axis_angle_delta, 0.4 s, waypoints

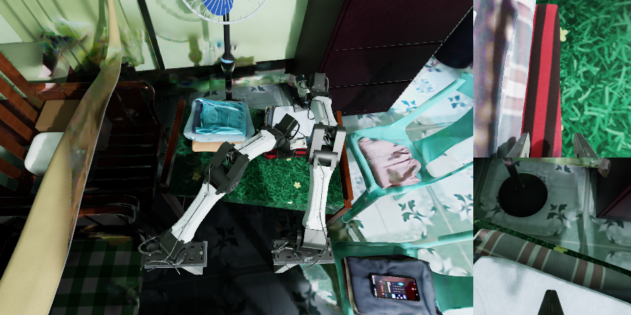R 633 -284 125, 59 15 -79, 23 -97 -1, 0. L 406 -239 81, 16 -54 -83, -98 -1 -18, 39. Camera -139 17 1029, 48 -2 -88, -3 -100 0

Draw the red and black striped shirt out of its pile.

right position: 0.0 0.5 -0.5; rotation: 0.27 0.28 0.92 1.2
left position: 0.0 0.0 -0.5; rotation: 0.42 0.82 0.40 1.0; gripper: 3.8
